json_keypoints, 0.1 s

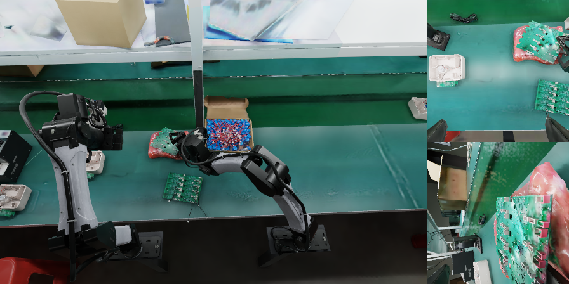R 410 160 93, 70 60 -39, -21 -35 -91, 83. L 271 351 326, 49 1 -87, -2 -100 -2, 92. Camera -168 34 985, 54 -3 -84, -4 -100 1
{"right": {"points": [326.0, 88.6, 139.6, 420.9, 178.2, 140.2, 399.8, 142.3, 46.2]}, "left": {"points": [212.3, 350.4, 430.6, 269.4, 295.6, 324.4, 271.9, 407.3, 327.0]}}

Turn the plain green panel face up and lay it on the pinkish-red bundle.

{"right": {"points": [325.9, 88.5, 139.3, 420.8, 178.0, 139.6, 399.7, 142.2, 46.2]}, "left": {"points": [212.4, 350.4, 430.7, 269.5, 295.5, 324.6, 272.1, 407.3, 327.1]}}
